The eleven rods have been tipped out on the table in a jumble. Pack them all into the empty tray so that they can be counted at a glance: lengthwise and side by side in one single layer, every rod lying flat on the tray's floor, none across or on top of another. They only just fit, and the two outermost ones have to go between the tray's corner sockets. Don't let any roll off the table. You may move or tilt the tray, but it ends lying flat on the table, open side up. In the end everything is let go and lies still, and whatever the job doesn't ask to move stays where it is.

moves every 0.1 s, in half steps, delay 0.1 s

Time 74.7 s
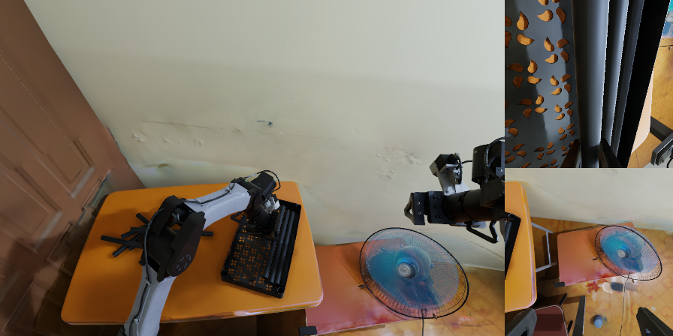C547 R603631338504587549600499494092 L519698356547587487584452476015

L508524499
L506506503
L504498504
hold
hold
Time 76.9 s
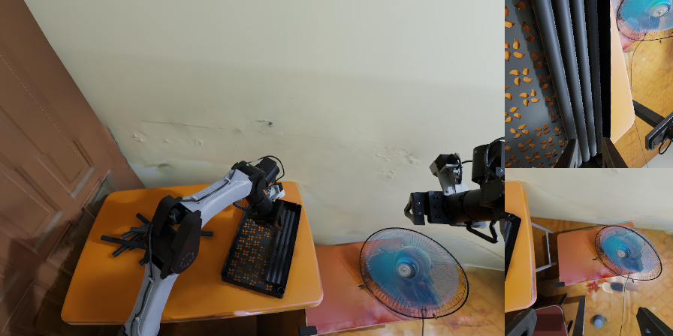C547 R603631338504587549600499494092 L519684359546588484581452466022

L391500484495542532500
L393506486497544532500
L392504490503544528500
L392500492509544525500
L392498494512544523500
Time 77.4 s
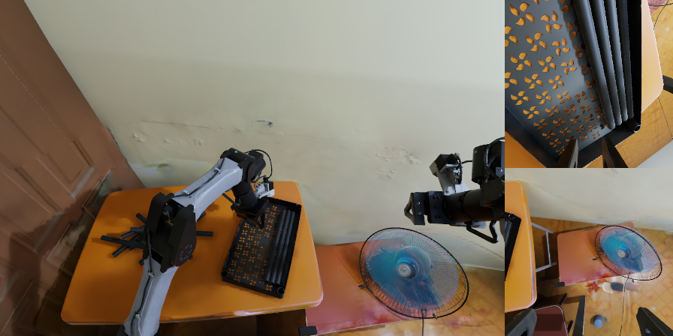C547 R603631338504587549600499494092 L504682359532592477577460449022

L390494492513546526500
L390482492516546524500
L390472492520546524500
L390466492518546524500
L390468494517546526500
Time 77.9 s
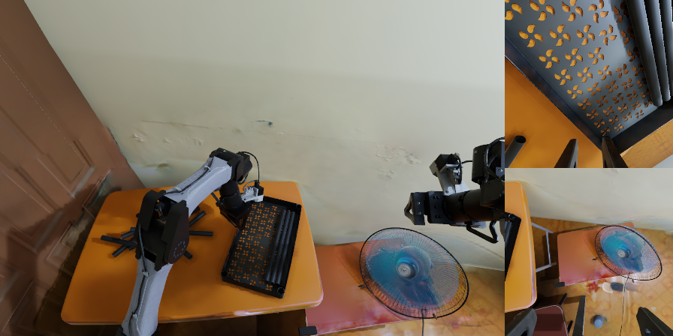C547 R603631338504587549600499494092 L489686360518596478566472430022

L392474496513546528500
L388480494509546529500
L390480494507546531500
L388480492503546530500
L390480490503546530500
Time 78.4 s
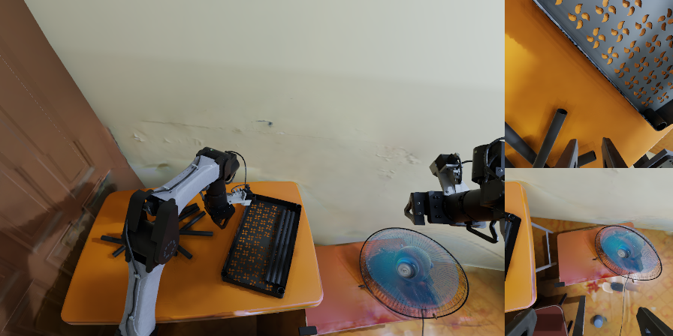C547 R603631338504587549600499494092 L474686362503598483550484415022

L391482488503548528500
L390484490507548527500
L396486499514548524500
L423482508514538518500
L432482515517536514500
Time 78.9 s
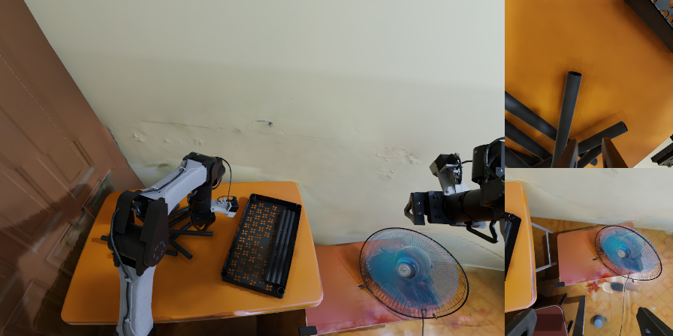C547 R603631338504587549600499494092 L458689360488598484531488406022

L438486517517534514500
L434488513517532514500
L446482512515524514500
L452478515515520512500
L456478513513518511500
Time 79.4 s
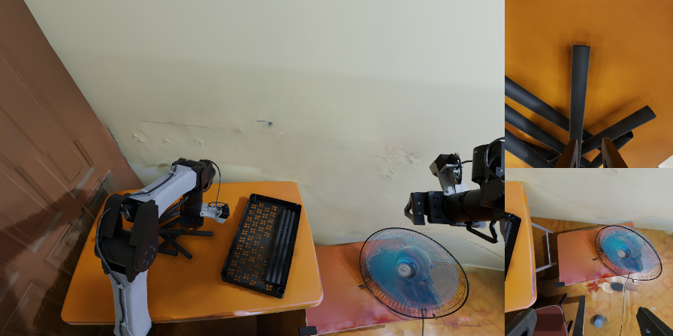C547 R603631338504587549600499494092 L451691361484598491517494402022

L455480507509514511500
L455478507509512511500
L457478505509512511500
L459478504509512511500
L459478504509512511500
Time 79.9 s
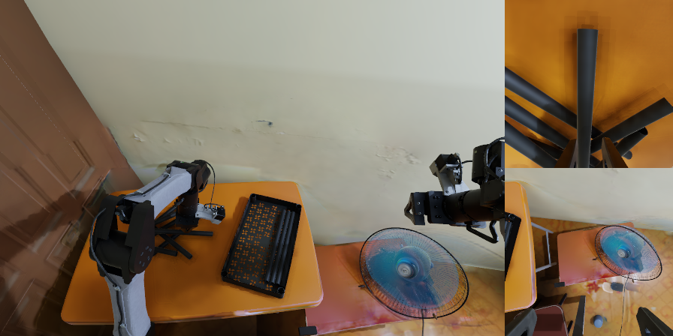C547 R603631338504587549600499494092 L447692362483598495511497401022

L463476504507510511500
L470476503507508509500
L474474503507506509500
L476474501505506509500
L476474499505504511500
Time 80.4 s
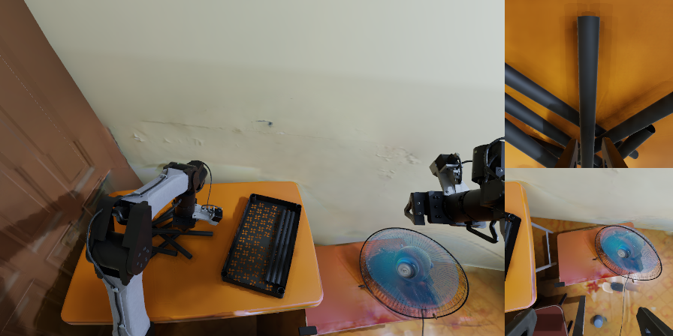C547 R603631338504587549600499494092 L445692363482598496508498400022

L476472499505504511500
L478476498505502509500
L484484496501502506500
L489494493
L495502491
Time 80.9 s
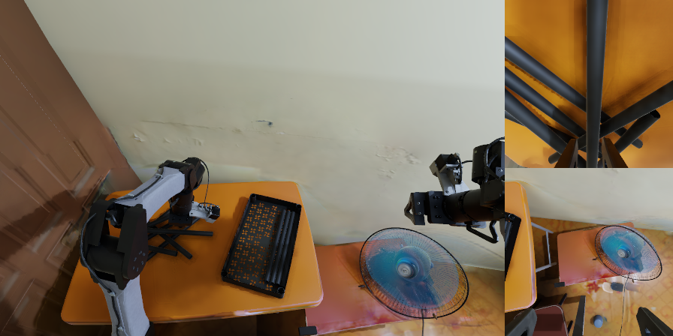C547 R603631338504587549600499494092 L443689364479598501507503400022

L499504492
L499504490
L499504492
L501504494
L500504496
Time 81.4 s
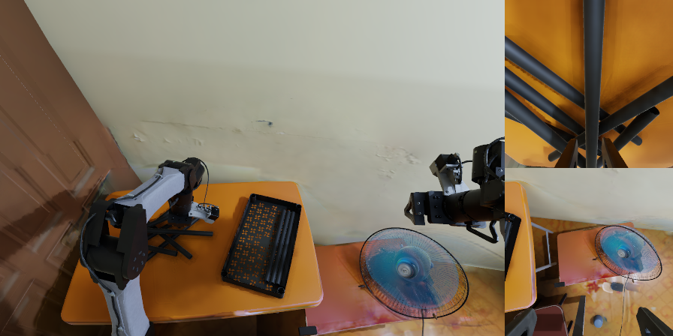C547 R603631338504587549600499494092 L442688363478598500506502400022

L500504498
hold
L502504500
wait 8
L496518500500500500515
L494532499500500498515
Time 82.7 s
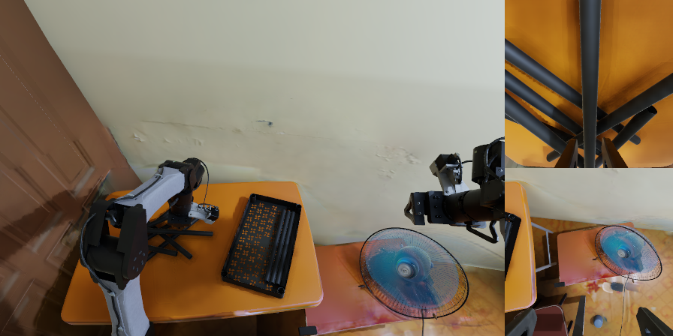C547 R603631338504587549600499494092 L442689363478598499506501400026

L494534501500500498509
L495534510
L498530518508502497500
L500528518508502497500
L502522520508502497500
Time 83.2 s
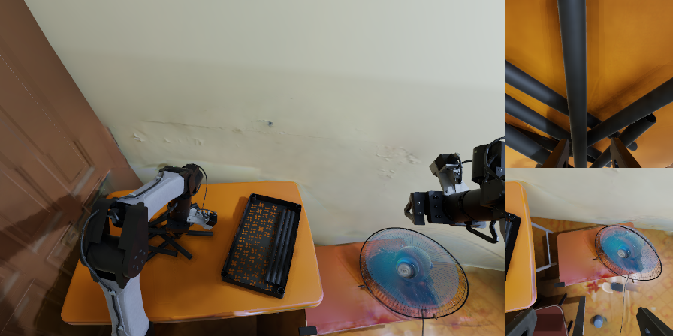C547 R603631338504587549600499494092 L440694360477597495507497400037

L502520520508502497500
L502522518508502497500
L500524516508502497500
L498526516508502497500
L500520518508502497500
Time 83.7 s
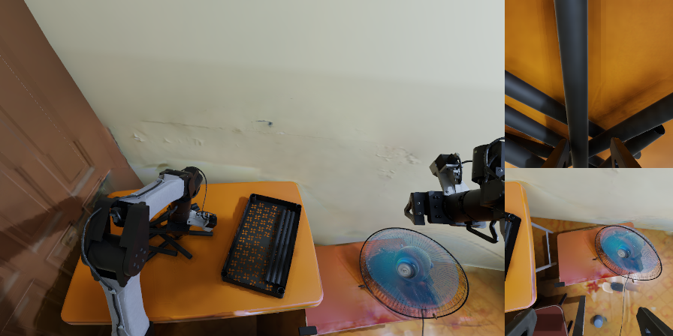C547 R603631338504587549600499494092 L440697360477597496507498400037

L502514518508502497500
L504508519508502497500
L504508517506502497500
L504508515506502497500
L504508515506502497500
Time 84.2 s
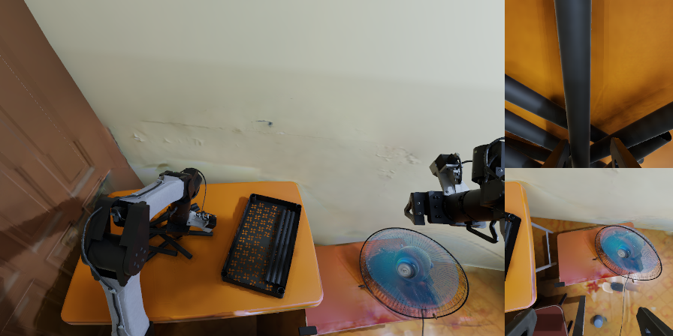C547 R603631338504587549600499494092 L439698361478597497507498400037

L503506512506502499500
L503504508
L501502506
hold
hold
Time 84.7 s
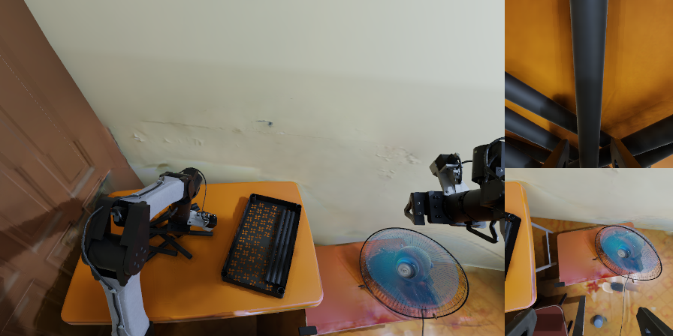C547 R603631338504587549600499494092 L440699362478598500507501400037

hold
hold
L500500498498500500462
L500500498498500500462
L500500498498500500485
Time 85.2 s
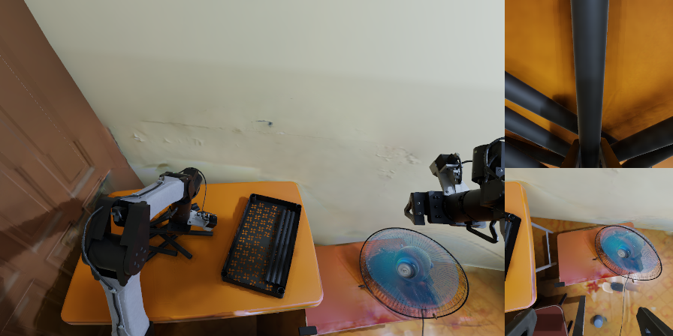C547 R603631338504587549600499494092 L440699363478598500506501400016

L500498498500500500485
L500498498500500500485
L500478498
L500458498
L500428498
L500398498
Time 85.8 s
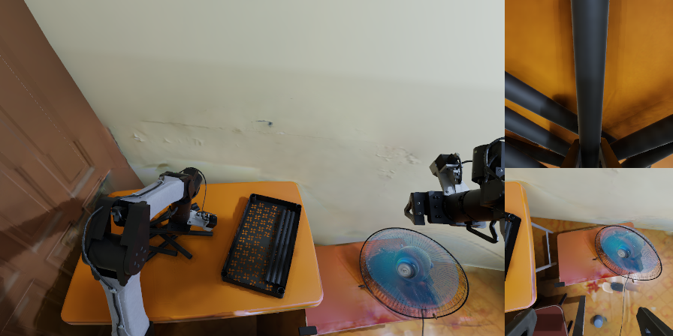C547 R603631338504587549600499494092 L440698363478598499506501400015

L500384496
L498378486
L496404479
L495428475
L495452475
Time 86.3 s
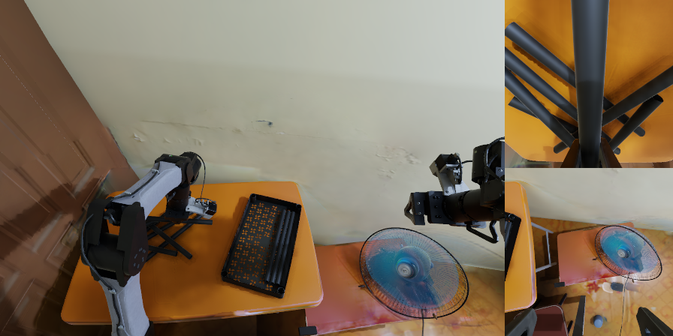C547 R603631338504587549600499494092 L440685365478598500506501400015

L496458481
L497460490
L499460492
L498464496
L500474498
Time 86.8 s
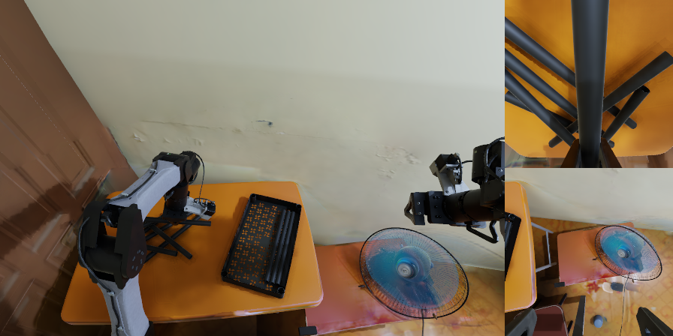C547 R603631338504587549600499494092 L440681363478598498506500400015

L500488498
hold
hold
L500504502
L500504502
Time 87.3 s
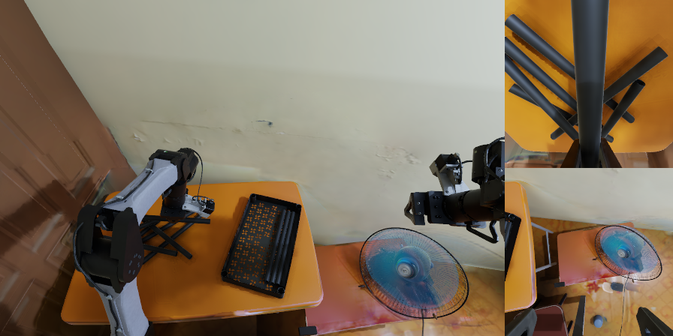C547 R603631338504587549600499494092 L440679362478598500506501400015

L500504502
L500504502
L500504502
L500504502
L502504502
L502504502
L502504502
L502504502
L502504502
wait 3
L524500503496492498490
L548496501494486495490
L566494501489472493490
L580498489483462490490
L581500481481456486490
L577500472486452484490
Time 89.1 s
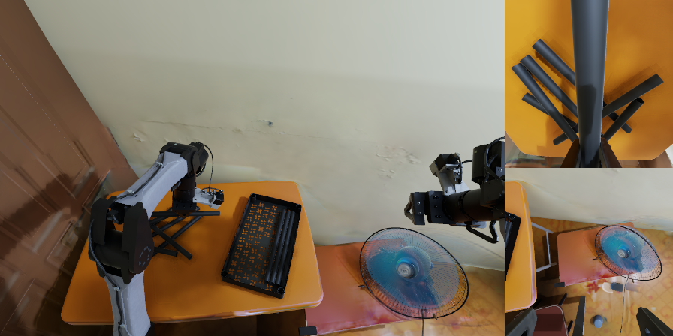C547 R603631338504587549600499494092 L449677366483598498517501401015

L577496472486450480490
L581496475488450479490
L585500481486450476490
L587504481485450474490
L589504481481450474490
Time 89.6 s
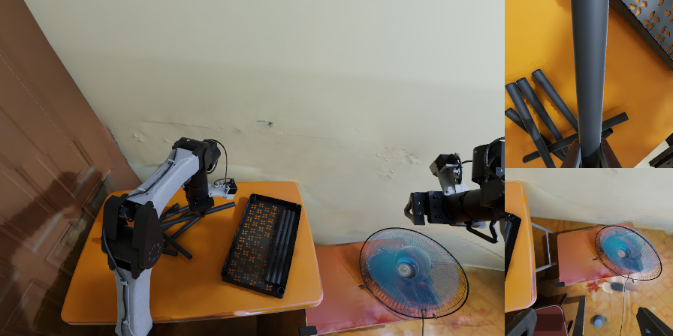C547 R603631338504587549600499494092 L462676365497600493542495409015

L589504481481450472490
L591504482477452473490
L591506482475452475490
L592508488472452477490
L590510484468452478490
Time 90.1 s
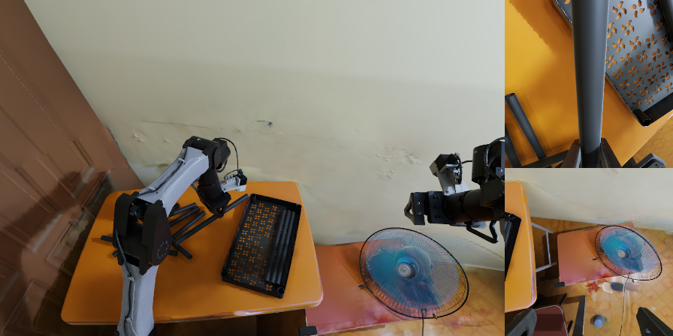C547 R603631338504587549600499494092 L476676365516598488562481424015

L590512484468452480490
L591512482468452480490
L592512482470452483490
L594512486474450481490
L597512494482450478490
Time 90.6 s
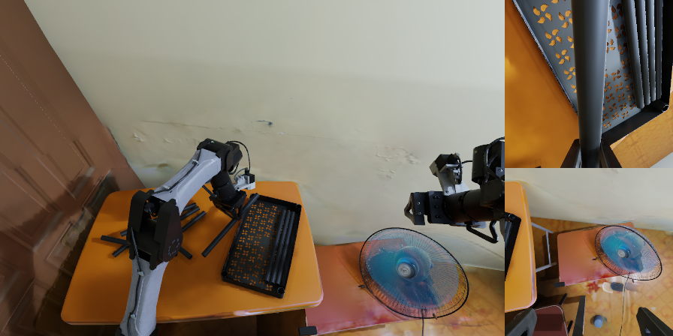C547 R603631338504587549600499494092 L490678363529593480577464448015

L599516501489450475490
L597520500492456477490
L598508505500462478490
L598500509506472479490
L592502508508482481490
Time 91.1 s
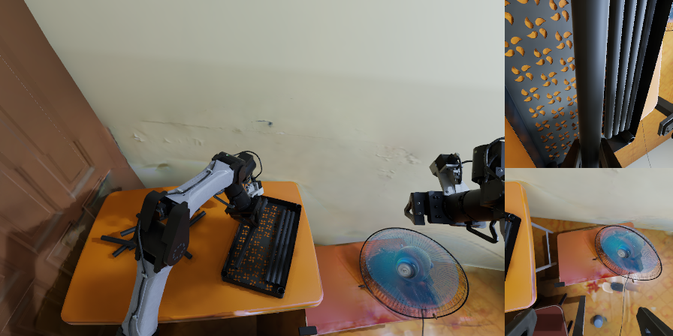C547 R603631338504587549600499494092 L504686361540590480585456472015

L578514508508488485490
L564532507505492487490
L544548505503494490490
L532558503501496492490
L526556505501498494490
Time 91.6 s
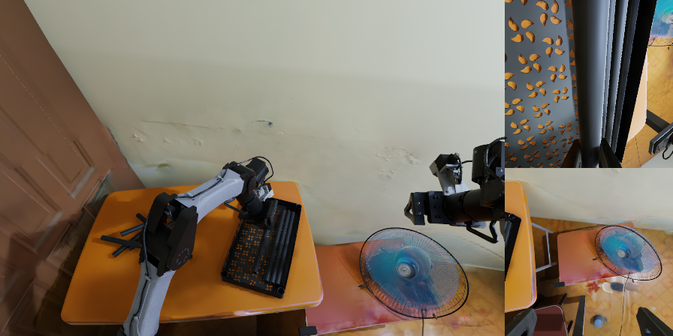C547 R603631338504587549600499494092 L513690361545588486585453475015

L524554505501500494490
L524542503499500494490
L522540498
L520538498
L519540496
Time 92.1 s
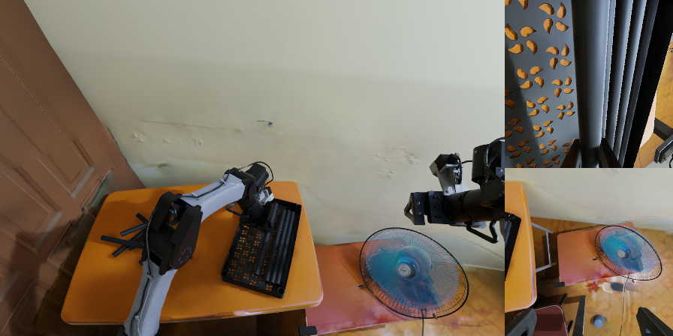C547 R603631338504587549600499494092 L514696362546588487584452475015

L519536494
L521534494
L521534494
L525532493
L529530489
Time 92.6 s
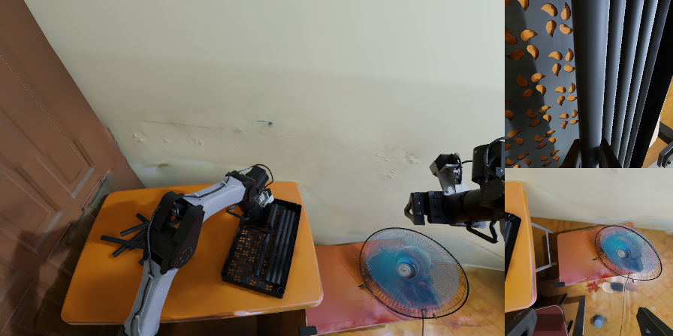C547 R603631338504587549600499494092 L514699363546588487584452475015

L530526487
L525522489
L521520492
L517520494
L517520494
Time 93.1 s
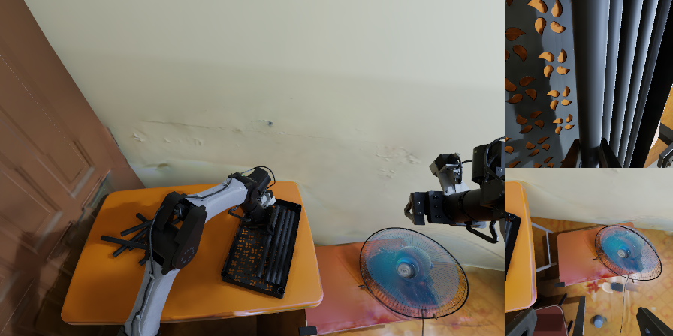C547 R603631338504587549600499494092 L516700362546588487584452475015

L517520494
L515520492
L511512493
L506504497
hold
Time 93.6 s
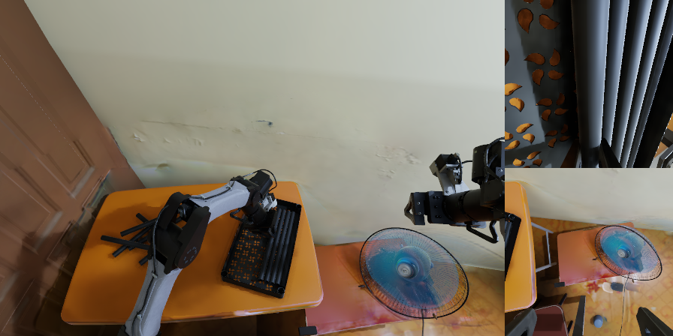C547 R603631338504587549600499494092 L518703361547587486584451476015

hold
hold
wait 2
L498498500500500500514
L498498500500500500507
L498498500500500500506
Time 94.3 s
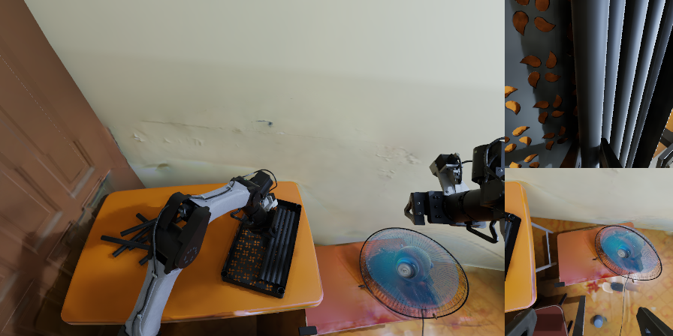C547 R603631338504587549600499494092 L518703361548587486583450476020

hold
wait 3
L498474502
L496448502
L486412502502504504500
L477376506501508506500
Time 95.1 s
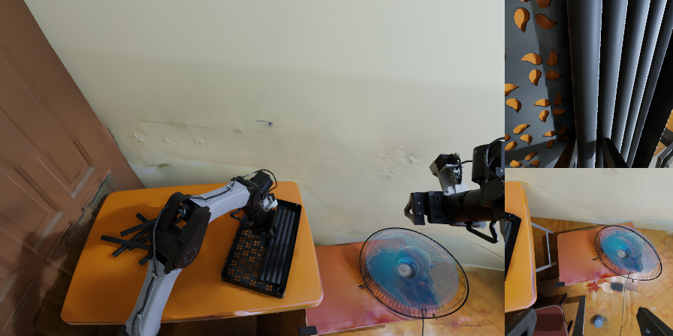C547 R603631338504587549600499494092 L518702361547587485584450476023

L459380508503512508500
L433406503502516514500
L408446496498516520500
L398462497500518522500
L400470499502520522500
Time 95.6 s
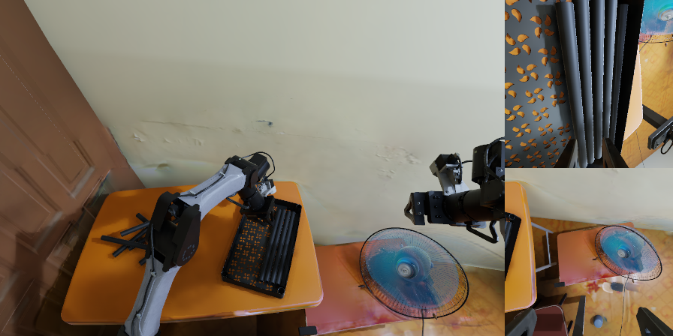C547 R603631338504587549600499494092 L513687364544588483583452471023

L401474501504522523500
L403476504506522521500
L401478503506522521500
L401482503504522523500
L401478503504524523500
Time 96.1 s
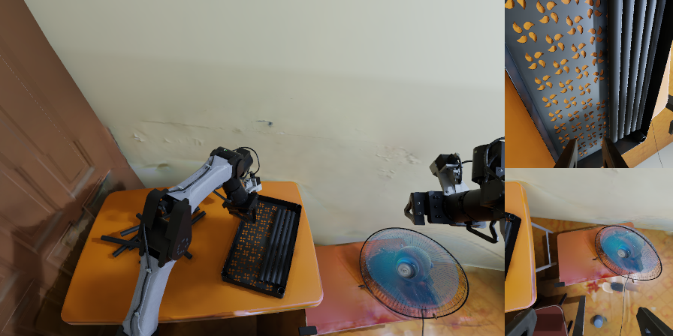C547 R603631338504587549600499494092 L498686366535591479584460464023

L403476506508524521500
L401482501508524521500
L400484499508524521500
L398482497508524521500
L396478493510524521500
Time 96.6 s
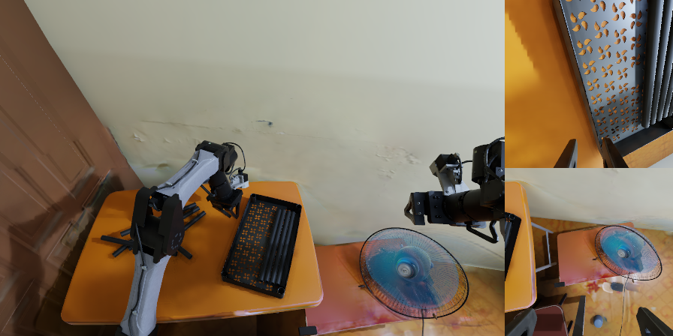C547 R603631338504587549600499494092 L482686370526595481582468453023

L396472493512524521500
L398466493512524523500
L400464497512524523500
L398468495510524523500
L396470493510524523500
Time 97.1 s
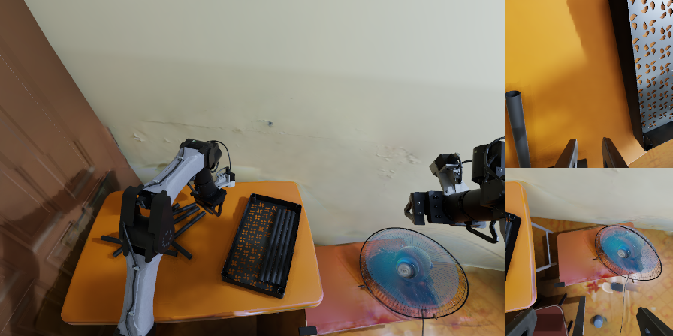C547 R603631338504587549600499494092 L469685372517597485579477444023

L394472491505524525500
L398470493503524526500
L400474493503524526500
L400476493503524526500
L400480493501524526500
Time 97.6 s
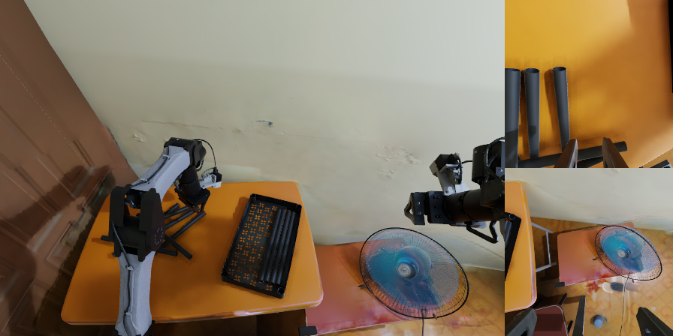C547 R603631338504587549600499494092 L454686374507599487575487435023

L398484491497524526500
L400488493495526526500
L402494493493526525500
L425494490492520521500
L431498490494520519500
